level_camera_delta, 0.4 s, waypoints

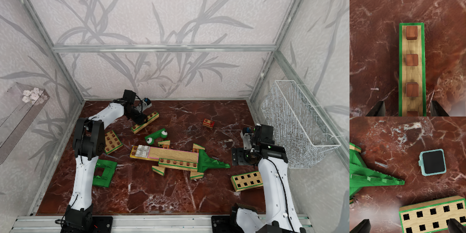R 288 705 361, 0 91 42, 100 0 0, 82. L -190 828 677, 36 86 37, 70 1 -71, 50. Camera 876, 0 77 64, 100 1 0

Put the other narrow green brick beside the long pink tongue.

R500500500500500500499 L503513500499500501501
